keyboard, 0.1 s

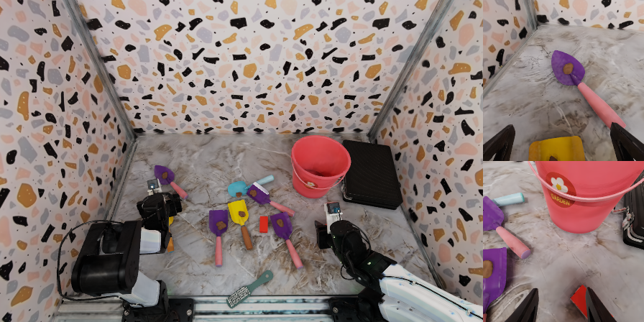R 282 781 386, -8 54 84, 99 -5 13, 47. L -294 791 491, -25 43 87, 96 1 27, 93. Camera 871, 0 76 65, 100 0 0

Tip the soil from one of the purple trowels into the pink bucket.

R> a11 s9 q1 x1
